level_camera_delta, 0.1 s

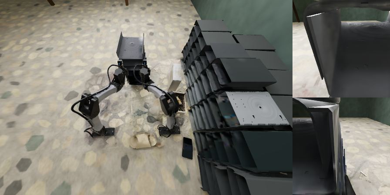R -10 590 588, 1 10 100, 100 0 -1, 6. L -214 589 582, -5 9 99, 100 2 5, 6. Camera 853, 1 91 41, 100 -1 0

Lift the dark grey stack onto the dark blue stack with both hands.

R497505498501498502494 L502505498500503500494
